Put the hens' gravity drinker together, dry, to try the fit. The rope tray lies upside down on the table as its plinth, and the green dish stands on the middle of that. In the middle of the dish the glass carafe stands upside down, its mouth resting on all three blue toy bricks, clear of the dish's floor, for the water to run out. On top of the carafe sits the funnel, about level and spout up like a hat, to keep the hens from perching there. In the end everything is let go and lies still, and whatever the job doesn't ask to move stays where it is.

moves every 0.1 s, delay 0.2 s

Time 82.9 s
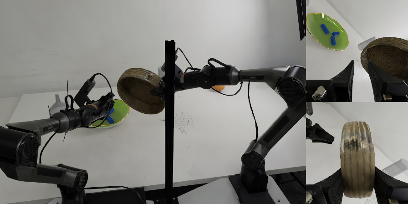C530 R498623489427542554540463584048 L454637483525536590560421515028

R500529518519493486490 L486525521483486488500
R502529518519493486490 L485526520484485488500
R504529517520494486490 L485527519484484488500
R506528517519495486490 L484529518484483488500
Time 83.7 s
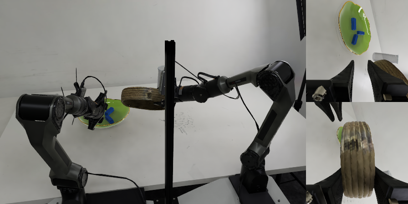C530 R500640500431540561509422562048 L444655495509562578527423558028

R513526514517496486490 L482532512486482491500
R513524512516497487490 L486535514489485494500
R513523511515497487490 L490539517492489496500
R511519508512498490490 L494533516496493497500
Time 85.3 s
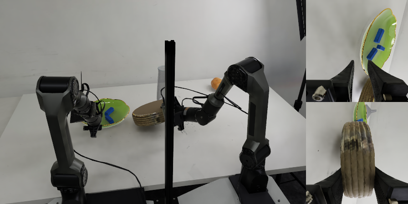C530 R507663508436535568476406526048 L436674502501576565501435576028

R505513500500501499490
R505509499
R505507499
R505507499
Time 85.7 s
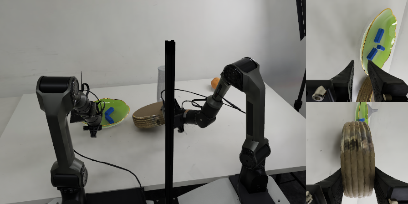C530 R507665508436535569476406525048 L436674502501576565501435576028

R505507499
R505507499
R504505499
R502503499
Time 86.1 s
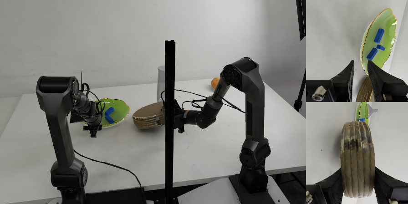C530 R508666508437535569476406525048 L436674502501576565501435576028

R502503500
R501503500
R501503499
R501502499
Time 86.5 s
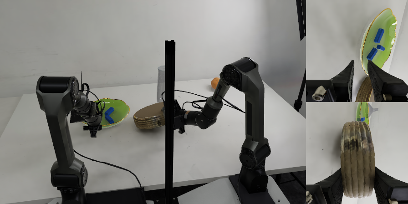C530 R508666508437535569476406525048 L436674502501576565501435576028

R501502499
R500502499
R500502499
R500502499
R500502499
R500502499
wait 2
R500504500498500499540 L499502502
R500507500497500498540 L497503505
R499511501496500496540 L495507510
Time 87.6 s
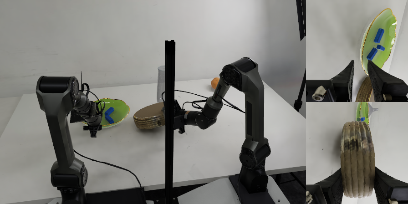C530 R508667508437536569476407526065 L436674503501576565501435576028

R498512502495500496525 L495509514
R501509499496500496510 L497511515
R504506494497500497500 L498512514
R511502486 L499512512
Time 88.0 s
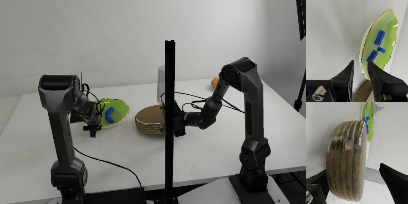C530 R509671508440543567471410531099 L435677507501576565500435576028

R517499479 L500512512
R520495476 L500508508
R520491476 L500504504
R519483478502499502500
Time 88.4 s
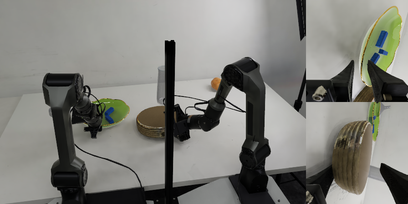C530 R515673502441547566468412534099 L435681510501576565502435576028

R517477479502499503500
R514467488501500500500
R512463494499502497500
R510462499497502495500
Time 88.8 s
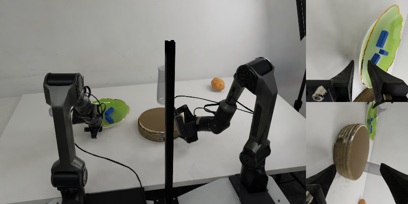C530 R521666495440544567470410532099 L435681510501576565502435576028

R509460498496502494500
R510459495495502495500
R511461492494501495500
R508472493495500496500
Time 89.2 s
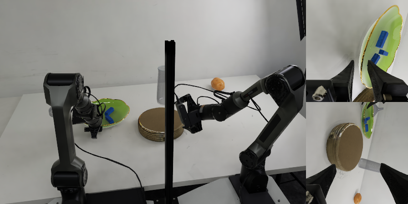C530 R524651494445550567466413536099 L435681510501576565501435576028

R508478491496499497500
R507480490497499498500
R506480490
R505482491498499499500
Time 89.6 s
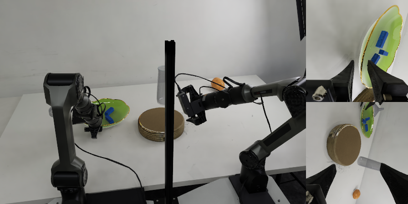C530 R527644491446555564463416540099 L435681510501576565501435576028

R505484493
R504487494
R504488495500499500500
R503488496
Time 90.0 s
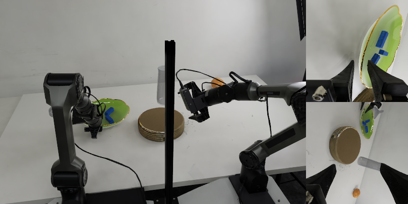C530 R528641488446557562462418542099 L435681510501576565501435576028

R503487496500499500500
R503487496
R502489497
R501492499
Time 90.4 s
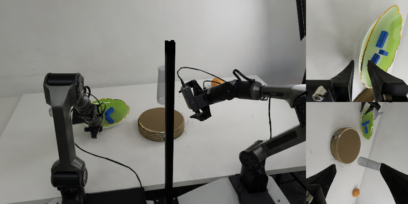C530 R529639487445557561461418542099 L435681510501576565501435576028

R501494500
R501494500
R501494500
R501494500
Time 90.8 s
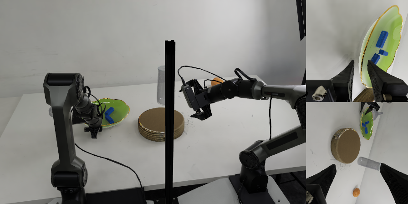C530 R529638486445557561461418542099 L435681510501576565501435576028

R500495501
R500497501
hold
hold
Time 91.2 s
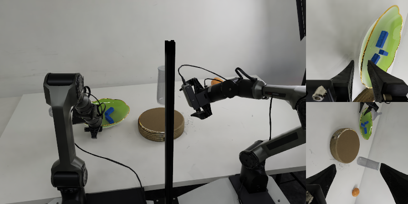C530 R529637486445557561461418542099 L435681510501576565501435576028

hold
R499498504498502501500 L500500500500499500486
R497496509496505504500 L500500500500499499486
R494494518493509508500 L500500500500499500489
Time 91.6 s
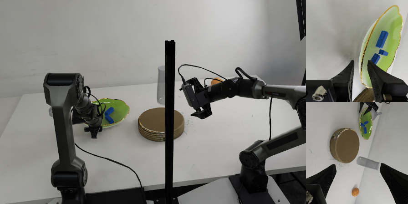C530 R529636487445556562463417542099 L435681510501576565501435576018

R492493525491513510500 L500500500500500500495
R491494529490515512500
R490493531490516514500
R490493533491515514500
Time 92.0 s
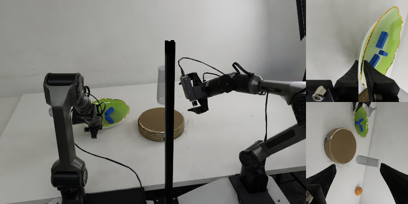C530 R527633493447556563476418553099 L434681510500576565500435576011

R490493534491515514500
R490493535491515515500 L501500500500500500490
R491495535491516515500 L500500500500500500490
R491497535491516515500
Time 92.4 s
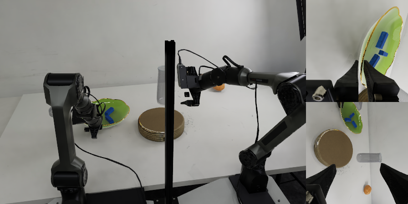C530 R523631503450556566497423564099 L434682510500576565500435576006

R492498536491516516500 L500496502
R493499536492515516500 L501489502
R493499537492515516500 L501482501
R493500537492515516500 L501469502
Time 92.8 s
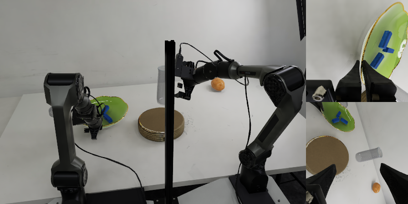C530 R521630514453556568521432570099 L434682510500577564500436577005

R493501537492515517500 L501456504
R494503537492515517500 L506452505503501499496
R495504537493515516500 L511454504503503499496
R496505537493515516500 L521462501502506499496
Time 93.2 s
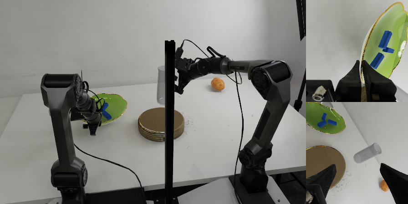C530 R518630527455554571547447570099 L434671509500577563500437577005

R496506537493514516500 L529468499502508499496
R497507536494514516500 L538475498502510499496
R498507535494513516500 L543480498502512499496
R499506526496510512500 L534484499503509499496
